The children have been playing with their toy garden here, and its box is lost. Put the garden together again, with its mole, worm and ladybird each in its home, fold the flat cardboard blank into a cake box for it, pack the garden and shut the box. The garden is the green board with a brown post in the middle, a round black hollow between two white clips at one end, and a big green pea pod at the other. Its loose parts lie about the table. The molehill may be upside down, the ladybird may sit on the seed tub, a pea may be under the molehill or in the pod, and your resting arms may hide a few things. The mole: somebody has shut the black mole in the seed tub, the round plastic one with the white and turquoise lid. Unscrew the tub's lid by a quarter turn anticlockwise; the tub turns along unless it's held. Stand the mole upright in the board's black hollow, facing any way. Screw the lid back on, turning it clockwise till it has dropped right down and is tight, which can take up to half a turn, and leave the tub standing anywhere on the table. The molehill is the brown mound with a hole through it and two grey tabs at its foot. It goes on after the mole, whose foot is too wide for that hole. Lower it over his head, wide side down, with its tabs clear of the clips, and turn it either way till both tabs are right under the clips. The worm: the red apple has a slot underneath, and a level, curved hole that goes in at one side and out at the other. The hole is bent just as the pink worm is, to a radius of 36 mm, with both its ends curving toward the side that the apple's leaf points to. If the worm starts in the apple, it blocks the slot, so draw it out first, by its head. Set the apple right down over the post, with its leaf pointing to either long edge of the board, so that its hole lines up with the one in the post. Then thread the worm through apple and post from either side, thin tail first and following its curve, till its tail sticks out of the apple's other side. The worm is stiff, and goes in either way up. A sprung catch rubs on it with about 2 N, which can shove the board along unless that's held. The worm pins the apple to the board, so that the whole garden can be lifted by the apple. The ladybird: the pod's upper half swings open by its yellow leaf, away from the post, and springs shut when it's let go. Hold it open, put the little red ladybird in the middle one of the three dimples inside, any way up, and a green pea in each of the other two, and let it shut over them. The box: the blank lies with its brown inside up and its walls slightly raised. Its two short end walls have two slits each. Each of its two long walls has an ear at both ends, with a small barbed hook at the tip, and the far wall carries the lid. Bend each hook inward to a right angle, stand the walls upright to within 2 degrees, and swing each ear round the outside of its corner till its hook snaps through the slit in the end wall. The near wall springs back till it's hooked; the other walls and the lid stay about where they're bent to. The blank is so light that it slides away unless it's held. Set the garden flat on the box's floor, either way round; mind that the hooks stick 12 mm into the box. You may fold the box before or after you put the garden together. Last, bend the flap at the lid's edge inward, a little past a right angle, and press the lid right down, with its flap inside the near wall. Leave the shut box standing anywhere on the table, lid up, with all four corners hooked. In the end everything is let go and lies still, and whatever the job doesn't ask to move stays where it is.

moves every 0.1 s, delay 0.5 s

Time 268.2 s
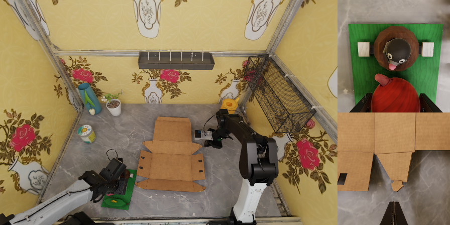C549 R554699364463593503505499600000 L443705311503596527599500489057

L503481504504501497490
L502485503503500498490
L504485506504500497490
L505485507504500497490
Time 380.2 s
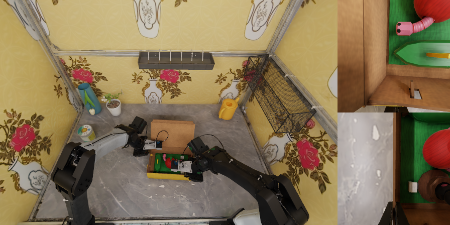C549 R524697322462592500505502600002 L476701353535593510496512401000

R498500503 L504496501
R498500503 L504496501
R498500503 L504496501
R498500503502499500518 L499495500
R498500503502499500518 L495494500500502498500
R499500503502499500514 L488492500
R505500503 L475493504503499505500
R509496498499501497500 L469492501505496507500
R512491494497501496500 L468491497506494507500
R512483493497500497500 L469491489506494507500
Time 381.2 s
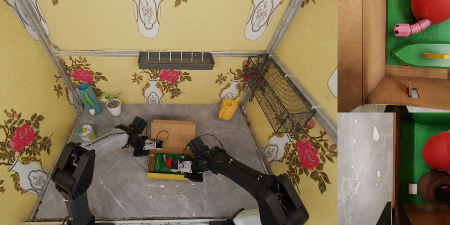C549 R522697321460592500504501600019 L479699352541591507495510401000

R512474496 L471492485507493507500
R509459505502499503500 L476495485509492507500
R507451510503497506500 L481496487511491507500
R505458508502497506500 L483499498511491508500
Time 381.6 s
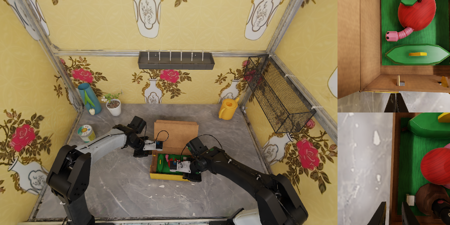C549 R522697321460592499503502600019 L479694347545589506491511401000

R504461510503496506500 L486501506513489508500
R504462512504496507500 L487504510515487509500
R504457520505496509500 L489505508517486509500
R503464517505497508500 L487504514516486508500
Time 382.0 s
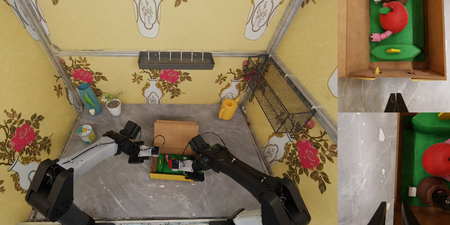C549 R524689322459591499503503600019 L478688336549587509491515402000

R503467518505497508505 L490503515517485507500
R504470519504497508505 L493505513518485507500
R505464526506498510500 L497506506519486507500
R503468523506498509500 L494504512518485506500
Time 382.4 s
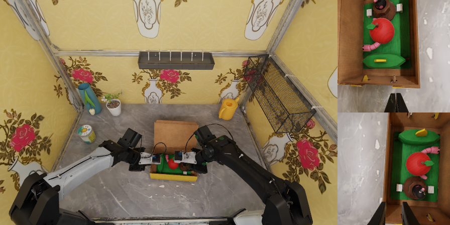C549 R525678328452588502501498600019 L482687328551585514491521403000

R503469523506497510500 L497502517520484505500
R503470525506497510500 L501503517521484504500
R505467531507498511500 L506504513522485503500
R504471525506498510500 L501502519520484503500
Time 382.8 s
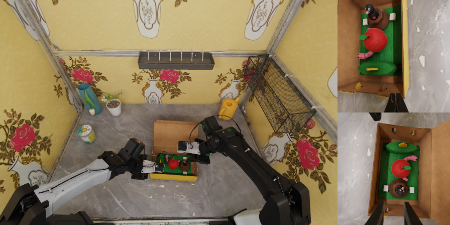C549 R525669336445583507500492600024 L486687321552583520490530405000

R504471525507497511500 L503500526521483501500
R504473528507497512500 L506500528521484500500
R506471535509497513500 L511504525521485500500
R505475529508498511500 L507506527519485501500
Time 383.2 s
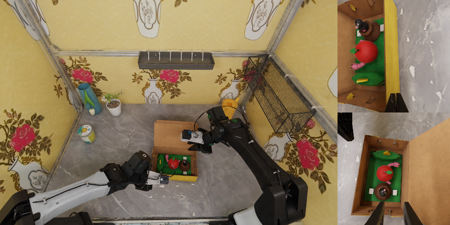C549 R526661346436576512501485599024 L492689313553580527488538408000

R504479531509497511506 L507508532519484501500
R504483535510497512506 L509508535519484500500
R506484544511497513500 L513509534519485500500
R507487537510498511500 L508507534518485500500
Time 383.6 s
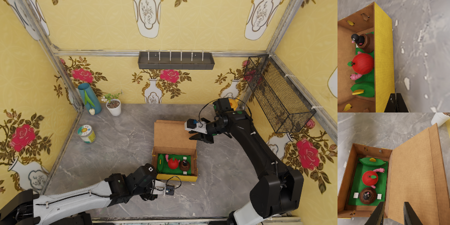C549 R528655356428568516502478598024 L499690308557576533488547412000

R505488524508498508500 L513505536520484498500
R503488511506499505500 L516503538521483496500
R502488507504499503500 L514503538520483497500
R503490506503500502500 L512499539519483497500
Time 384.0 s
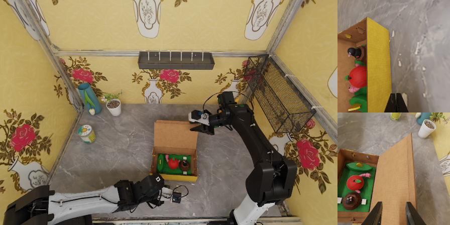C549 R529652366421558519503472596029 L506694306558573537487553416000

R504491505 L511494540519483496500
R504493503 L511493538518484496500
R504493503 L508493537517485497500
R504493503 L504493537516485497500
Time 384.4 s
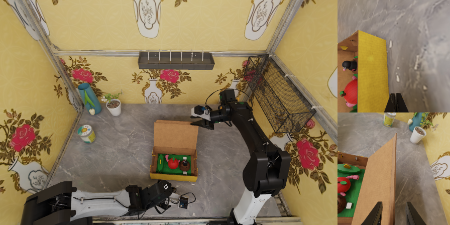C549 R530652372418553521503468595029 L513700305559570542486559421000

R503494503 L502493537515484498500
R502496501 L501494536515484499500
L500493536514485499500
L497495535514485500500
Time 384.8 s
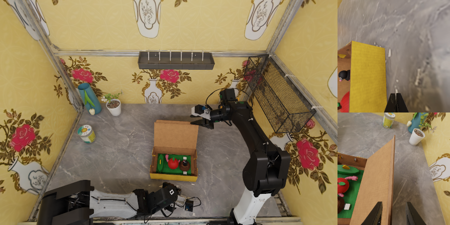C549 R530651372417552521503468595029 L518702306560566546488564424000

L495497535513485501500
L493497534512485501500
L492495535512485501500
L491493535512484500500
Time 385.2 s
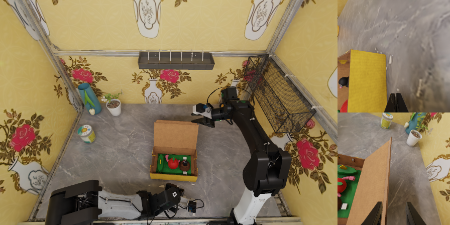C549 R531649373417551522504465594029 L521702306562563547489566426000

L491493536512484500500
L491494535511484500500
L491494535511485500500
L491494532511486501500
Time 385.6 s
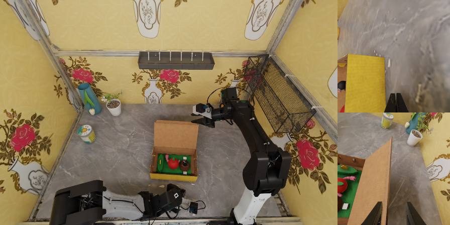C549 R531649373417551522504467594029 L522703306561563548489567427000

L490494528510487501500
L490494523508489501500
L491495516506491501500
L492497511505493501500
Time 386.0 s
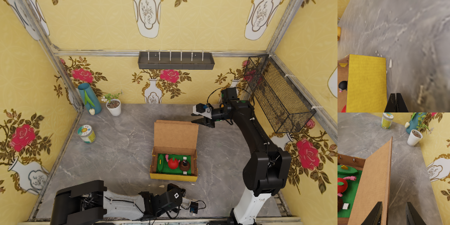C549 R531649373417551522504467594029 L523703307561562550490568428000

L494498507503495501500
L496499504502497501500
L498501502
hold
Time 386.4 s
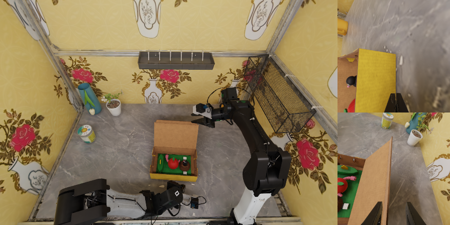C549 R531649373417551522504467594029 L522702312557559557495572431000

hold
hold
hold
hold
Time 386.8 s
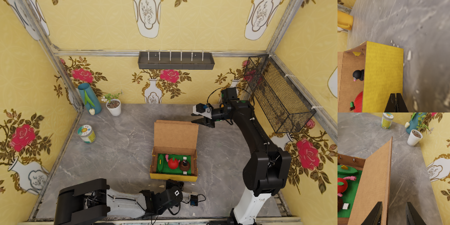C549 R531649373417551522504467594029 L520701314554557562498574433000

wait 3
R503506501500502499500 L504502501499503501500
R507511502499503499500 L508503503498505502500
R506511501499503499500 L507503503498505502500
R505514500499502499500 L506503503498504501500
R503514500 L504504501499503501500
R502514500 L504504501
R502512500 L504502501
R501511499 L504500501
